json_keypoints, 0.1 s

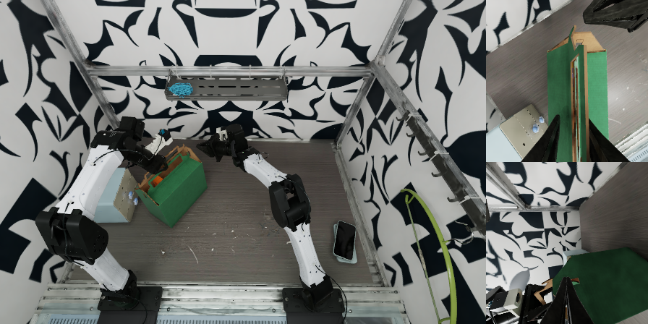R 509 111 224, 30 93 -23, -8 -22 -97, 0. L 392 232 247, 36 -25 -90, -55 -84 2, 35. Camera -114 -63 914, 62 0 -78, 1 -100 1
{"right": {"points": [473.5, 0.0, 252.6, 510.0, 113.3, 234.2, 508.4, 108.9, 214.7]}, "left": {"points": [349.1, 262.5, 354.3, 377.2, 209.3, 246.9, 407.2, 255.1, 246.1]}}

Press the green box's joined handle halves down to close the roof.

{"right": {"points": [473.5, 0.0, 252.5, 510.0, 113.3, 234.0, 508.4, 108.9, 214.6]}, "left": {"points": [347.1, 260.8, 352.6, 378.1, 209.3, 245.6, 405.9, 251.5, 245.3]}}
